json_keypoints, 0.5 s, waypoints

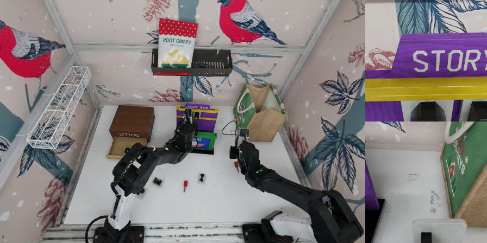R 362 -221 164, 93 -7 -36, -5 -100 7, 6. L 491 12 186, 98 -12 -14, -12 -99 0, 31. Camera -128 72 919, 63 -3 -78, -2 -100 2
{"right": {"points": [250.4, -211.8, 206.7, 362.8, -207.8, 162.9, 361.4, -233.8, 164.8]}, "left": {"points": [373.2, 26.0, 202.6, 488.3, -13.3, 186.0, 494.3, 37.3, 186.1]}}

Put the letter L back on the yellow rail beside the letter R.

{"right": {"points": [326.6, -174.7, 216.0, 445.6, -176.5, 197.7, 443.7, -196.4, 197.8]}, "left": {"points": [373.6, 25.3, 202.1, 489.0, -12.6, 186.0, 494.5, 37.1, 186.2]}}
